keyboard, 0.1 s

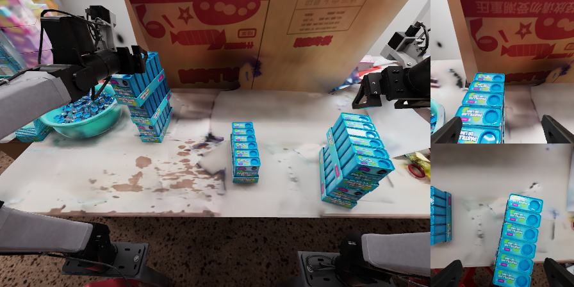R 364 249 341, 3 87 49, 100 0 -5, 92. L -258 209 553, 17 18 97, 99 -2 -17, 91. Camera 564, -2 74 67, 100 3 0

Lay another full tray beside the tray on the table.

L> a8 f2 w5 q1
